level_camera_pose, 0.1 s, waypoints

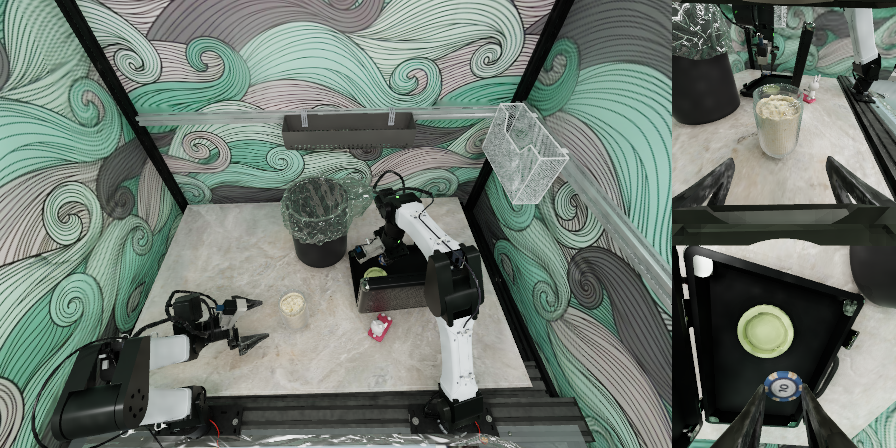R 141 778 533, -6 100 4, -35 -6 94, 38. L -216 777 336, 93 19 33, 34 -2 -94, 95. Camera 868, -1 76 65, 100 2 0
R535695383494600504465494594038 L446694334593519533534498406095

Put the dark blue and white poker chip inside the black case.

R542702387494600497465501594000 L446694334593519533534498406096
